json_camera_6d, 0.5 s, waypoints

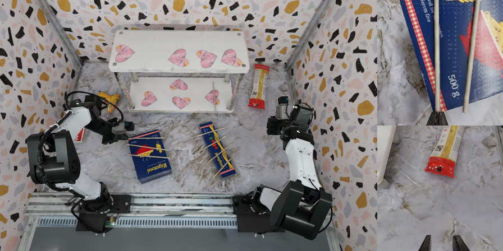R 348 -21 917, -3 -29 96, 100 -2 2, 23. L -270 53 944, 51 38 77, 2 89 -46, 4. Camera 946, 1 -46 -89
{"right": {"position": [0.348, -0.021, 0.917], "rotation": [-0.008, -0.958, -0.288, 1.000, -0.015, 0.023], "gripper": 0.023}, "left": {"position": [-0.270, 0.053, 0.944], "rotation": [0.858, -0.250, -0.448, 0.021, 0.890, -0.456], "gripper": 0.004}}

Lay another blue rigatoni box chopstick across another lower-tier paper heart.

{"right": {"position": [0.348, -0.021, 0.917], "rotation": [-0.008, -0.958, -0.288, 1.000, -0.016, 0.025], "gripper": 0.024}, "left": {"position": [-0.269, 0.045, 0.923], "rotation": [0.859, -0.258, -0.443, 0.020, 0.881, -0.473], "gripper": 0.000}}
